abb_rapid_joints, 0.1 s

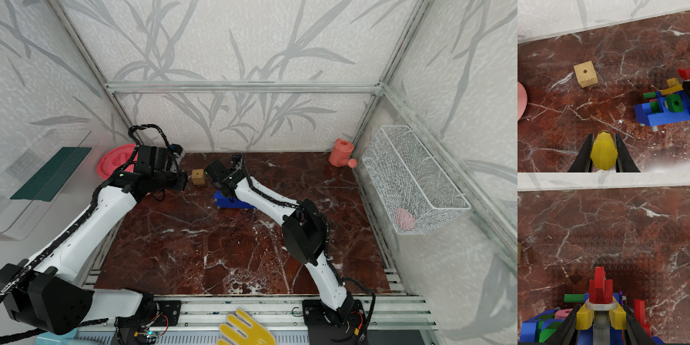R joints 47 127 113 -47 33 42, 434 25 139, 68 -7 -73, -8 -100 2, 39. L joints -13 83 77 -41 0 1, 391 217 231, 66 -15 -74, -22 -97 -1, 17. Camera -53 -57 797, 64 0 -77, 0 -100 0
T_ROB_R: MoveAbsJ [46.8,127.2,112.9,-46.6,32.5,42.0], vmax, fine, tool0;
T_ROB_R: g_MoveTo 39.3;
T_ROB_L: MoveAbsJ [-13.3,82.9,76.6,-41.3,-0.5,0.6], vmax, fine, tool0;
T_ROB_L: g_MoveTo 16.6;

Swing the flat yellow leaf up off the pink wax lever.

T_ROB_R: MoveAbsJ [46.3,127.8,113.3,-46.6,32.8,43.4], vmax, fine, tool0;
T_ROB_R: g_MoveTo 35.0;
T_ROB_L: g_MoveTo 11.2;
